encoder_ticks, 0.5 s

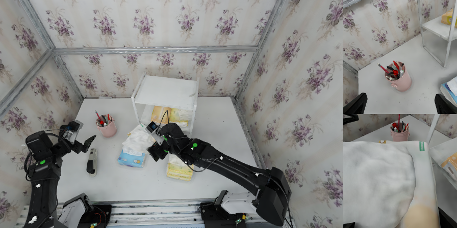R joints 52 73 59 -22 -2 1, 236 5 227, 47 64 -60, 79 -61 -3, 85. L joints 28 50 37 -15 47 40, 293 321 241, 88 -36 -32, -46 -83 -31, 93. Camera -133 -61 870, 64 -2 -77, -2 -100 1
2634,2883,2714,1795,2026,2055,85,2369,2618,2469,1876,2580,2504,93

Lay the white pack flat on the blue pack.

2523,3185,2736,2159,1600,1800,80,2369,2618,2469,1876,2580,2504,93
